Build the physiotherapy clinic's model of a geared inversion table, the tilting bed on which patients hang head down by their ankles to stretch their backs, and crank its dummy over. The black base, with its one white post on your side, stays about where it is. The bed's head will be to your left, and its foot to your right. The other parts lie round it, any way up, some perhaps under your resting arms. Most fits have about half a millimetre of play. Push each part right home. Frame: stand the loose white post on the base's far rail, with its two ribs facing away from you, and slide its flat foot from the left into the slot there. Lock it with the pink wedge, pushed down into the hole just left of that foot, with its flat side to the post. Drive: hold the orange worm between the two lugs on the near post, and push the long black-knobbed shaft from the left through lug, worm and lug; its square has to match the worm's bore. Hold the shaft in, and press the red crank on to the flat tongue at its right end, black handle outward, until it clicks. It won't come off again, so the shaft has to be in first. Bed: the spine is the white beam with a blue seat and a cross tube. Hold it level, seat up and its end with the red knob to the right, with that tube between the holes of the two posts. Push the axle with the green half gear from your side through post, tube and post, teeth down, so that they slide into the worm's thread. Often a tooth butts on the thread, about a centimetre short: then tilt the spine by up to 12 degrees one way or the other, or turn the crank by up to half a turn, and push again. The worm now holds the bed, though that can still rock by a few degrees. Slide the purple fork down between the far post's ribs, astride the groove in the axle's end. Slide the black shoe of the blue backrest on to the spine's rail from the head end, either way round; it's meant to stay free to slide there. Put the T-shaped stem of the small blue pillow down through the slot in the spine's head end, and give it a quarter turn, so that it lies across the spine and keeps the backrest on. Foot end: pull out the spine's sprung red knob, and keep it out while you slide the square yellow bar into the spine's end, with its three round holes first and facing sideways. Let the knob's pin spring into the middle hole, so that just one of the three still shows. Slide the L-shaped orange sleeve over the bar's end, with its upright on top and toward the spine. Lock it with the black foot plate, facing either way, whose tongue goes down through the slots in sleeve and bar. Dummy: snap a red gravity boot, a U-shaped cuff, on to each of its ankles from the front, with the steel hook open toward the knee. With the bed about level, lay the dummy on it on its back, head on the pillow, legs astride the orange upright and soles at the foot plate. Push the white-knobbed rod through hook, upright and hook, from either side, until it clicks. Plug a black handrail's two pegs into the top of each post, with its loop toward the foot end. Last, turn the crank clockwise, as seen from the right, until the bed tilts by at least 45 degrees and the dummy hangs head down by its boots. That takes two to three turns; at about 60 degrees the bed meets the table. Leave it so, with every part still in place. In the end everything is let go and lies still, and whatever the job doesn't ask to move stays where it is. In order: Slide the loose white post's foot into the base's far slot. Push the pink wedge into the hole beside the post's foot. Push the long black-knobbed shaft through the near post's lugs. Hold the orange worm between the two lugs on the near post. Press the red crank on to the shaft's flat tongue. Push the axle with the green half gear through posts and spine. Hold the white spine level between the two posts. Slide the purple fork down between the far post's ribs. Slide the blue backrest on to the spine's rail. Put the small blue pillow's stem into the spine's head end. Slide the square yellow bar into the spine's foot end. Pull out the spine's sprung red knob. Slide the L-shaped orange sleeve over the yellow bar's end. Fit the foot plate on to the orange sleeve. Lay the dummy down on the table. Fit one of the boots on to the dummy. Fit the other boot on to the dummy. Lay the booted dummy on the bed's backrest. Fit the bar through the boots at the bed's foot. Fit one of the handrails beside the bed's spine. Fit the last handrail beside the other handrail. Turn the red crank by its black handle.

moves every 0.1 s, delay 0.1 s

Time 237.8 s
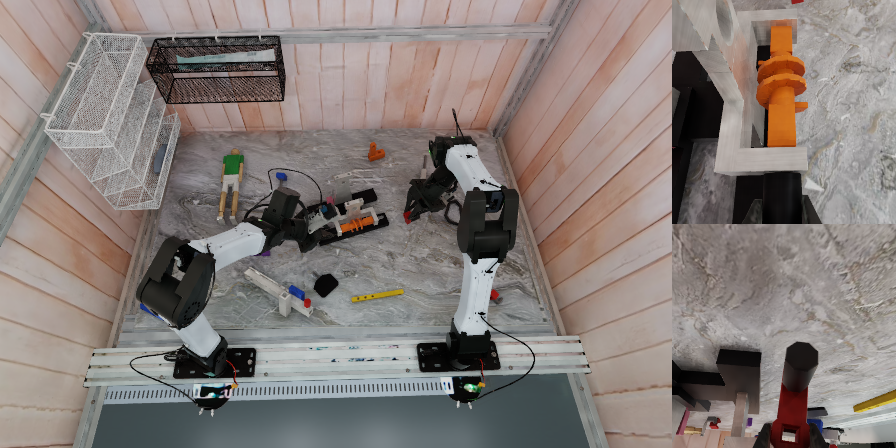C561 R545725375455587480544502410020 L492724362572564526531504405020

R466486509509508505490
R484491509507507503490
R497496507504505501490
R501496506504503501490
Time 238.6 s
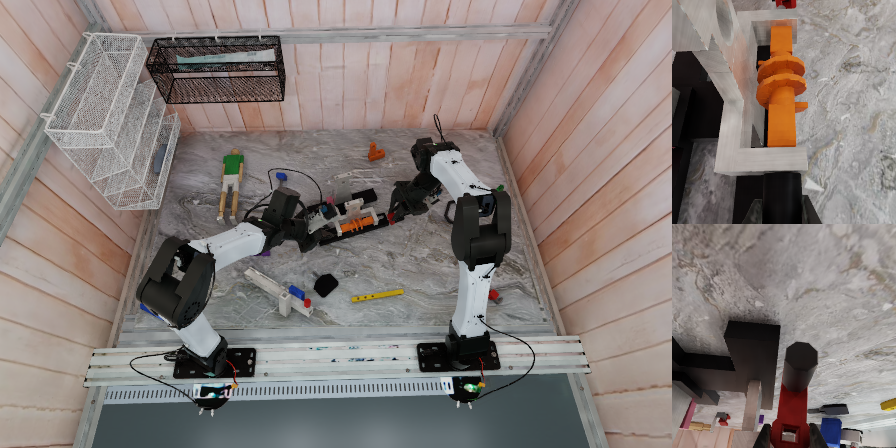C561 R536726375453587485540505408020 L492724362572564526531504405020

R502493506504502501490
R502493506504502501490
R502493506504502501490
R501493506504502501490
R501493505504502501490
R500493504503501501490
R500493503503501501490
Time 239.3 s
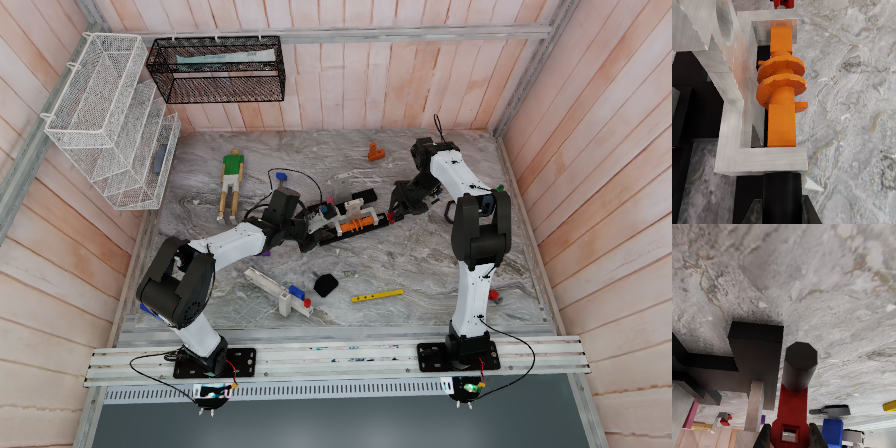C561 R536726376453587485539506408020 L492724362572564526531504405020

R500493502503501501490
R500494502503501501490
R496490501503502502490
R492487500503502504490
R493490499501501504490
R495494499500501503490
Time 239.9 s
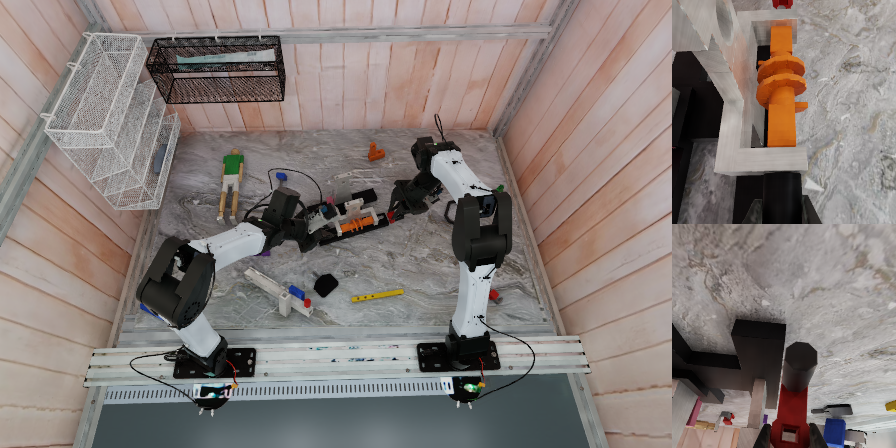C561 R536725376452587487538507408020 L492724362572564526531504405020

R496497499
R497497499
R497497499
R497497499
R497497499
R497497499
R497497499
R498497499
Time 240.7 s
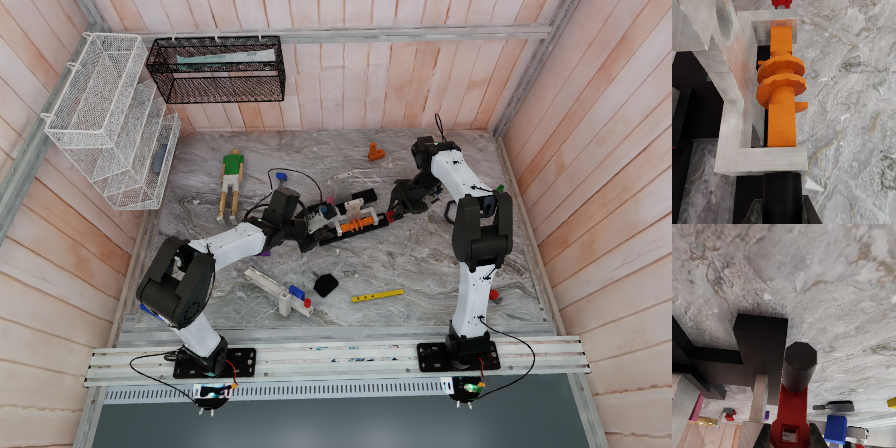C561 R535724376451586487537507408020 L492724362572564526531504405020

R498498500
hold
hold
hold
